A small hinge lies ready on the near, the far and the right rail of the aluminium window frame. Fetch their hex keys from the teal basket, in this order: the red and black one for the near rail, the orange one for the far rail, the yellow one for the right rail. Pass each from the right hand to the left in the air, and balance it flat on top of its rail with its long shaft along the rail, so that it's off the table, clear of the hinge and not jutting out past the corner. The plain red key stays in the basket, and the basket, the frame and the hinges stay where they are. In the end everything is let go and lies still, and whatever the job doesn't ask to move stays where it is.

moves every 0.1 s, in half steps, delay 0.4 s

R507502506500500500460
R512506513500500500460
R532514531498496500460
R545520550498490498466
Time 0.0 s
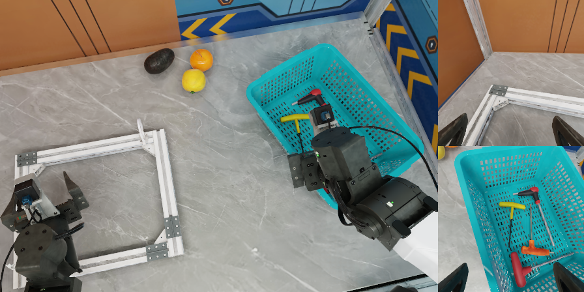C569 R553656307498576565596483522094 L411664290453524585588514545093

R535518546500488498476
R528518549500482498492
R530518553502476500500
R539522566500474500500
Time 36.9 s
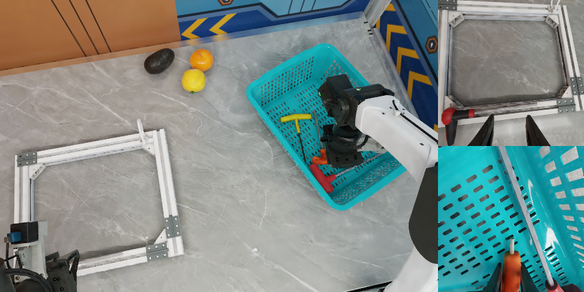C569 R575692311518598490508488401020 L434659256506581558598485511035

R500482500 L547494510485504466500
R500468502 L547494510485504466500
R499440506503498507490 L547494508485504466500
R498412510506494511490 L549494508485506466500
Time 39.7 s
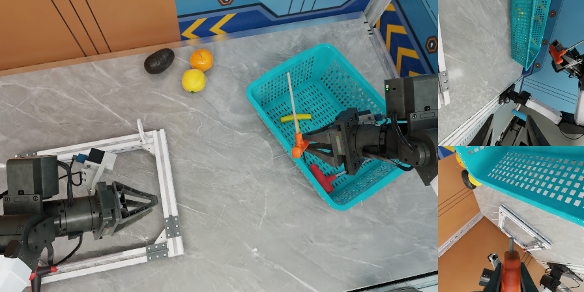C569 R539644305423559524529566431019 L475645277587543523538411524035

R408404491556474555490 L545498511481508463500
R406406488554476554490 L545496511483508466500
R431412496548482543490 L533496507487506475500
R437436497540488535490 L529494508488506477500
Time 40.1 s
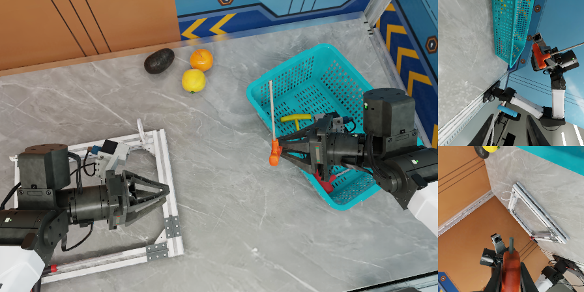C569 R526642303410538521520579442019 L481642281594529520523407527035

R442450496537492528490 L529496508490506478500
R440464491534494524490 L530502504490506479500
R454480494529498518490 L528506502491506484500
R474480507527504516490 L522502501494504489500
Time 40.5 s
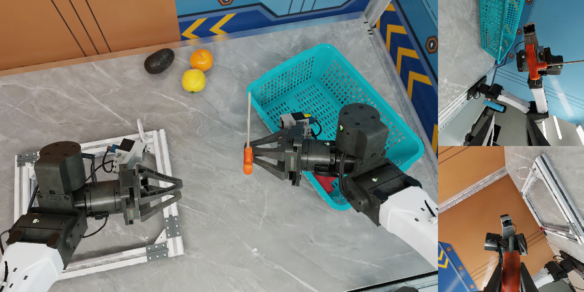C569 R514640300404521516511587452019 L486641283597518518512406532035

R483478511525504516490 L516502499495504493500
R485476511524504513490 L513510497495502495500
R488472508524502513490 L511516496495502497500
R489470506522502513490 L511520496493502496500
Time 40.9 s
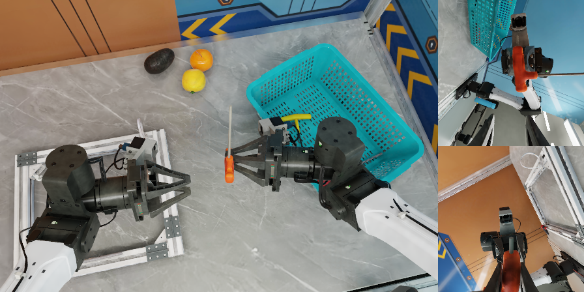C569 R505644297402515513508590457019 L490639284598509516503406535035

R492466507522502513490 L509522496492502498500
R494468507520502512490 L507524495492502498500
R494470507520502510490 L508524493494502501500
R494474509520502510490 L508524493494502501500
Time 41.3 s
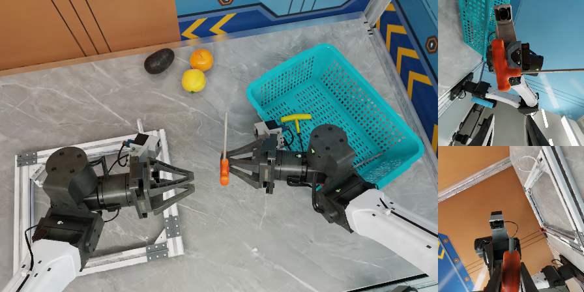C569 R504648297402514514507591458019 L492637285599507515501406534035

R494474507520502510490 L508526493494502501500
R496468507520500510490 L505526495494500501500
R496462507520500510490 L505522497494500501500
R496456507520500510490 L502512498
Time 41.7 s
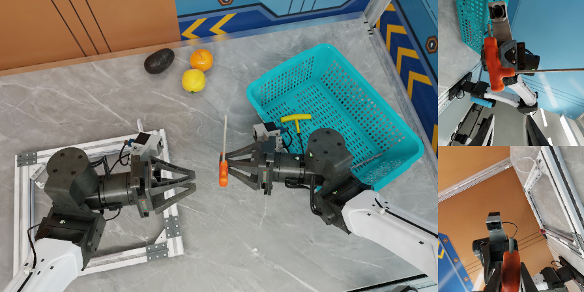C569 R503650297402513514506591459019 L492637285599506515501406534035

R496456507520500510490
R496458507520500510490
R496458507520500510490
R496460507518500510490
